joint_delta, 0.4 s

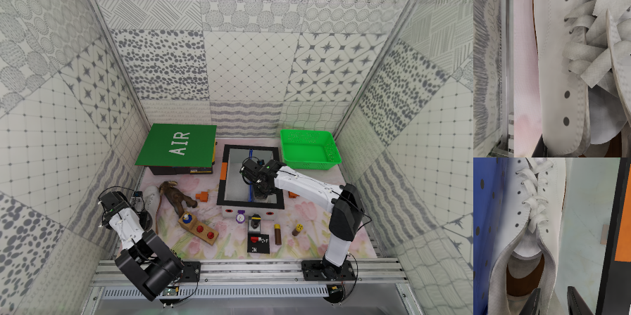R joints 49 106 91 -70 24 41, 292 -72 141, 35 -19 -92, 7 -97 23, 26. L joints 48 66 40 -44 2 45, 170 481 78, 25 22 -94, 6 -98 -21, 11. Camera -132 80 886, 63 -2 -77, -1 -100 2

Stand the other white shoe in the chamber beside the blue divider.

R499468556407487527519 L501490563423503500489
